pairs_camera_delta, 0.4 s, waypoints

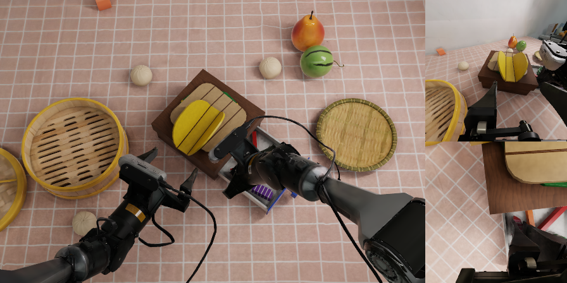R 61 67 951, -23 13 96, 71 -66 26, 13. L -77 44 867, 45 -61 65, 88 44 -20, 86. Camera 941, -2 -38 -93

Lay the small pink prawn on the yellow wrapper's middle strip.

R: position x=+7 y=-13 z=-56 rotation rx=-1.8 ry=+2.9 rz=+6.8 grip=-5 | L: rotation rx=+0.0 ry=+0.1 rz=+0.0 grip=+1
